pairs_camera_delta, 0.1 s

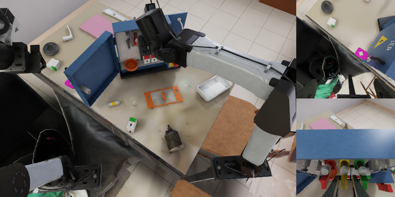R 2 -212 639, -21 -44 87, 97 -21 13, 24. L -333 -91 480, -7 0 100, 100 -6 7, 92. Camera 693, 2 -47 -88

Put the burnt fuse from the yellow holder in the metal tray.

R: position x=-4 y=-5 z=+9 rotation rx=+0.2 ry=-0.2 rz=-0.4 grip=+1 | L: rotation rx=+0.1 ry=+0.0 rz=+0.0
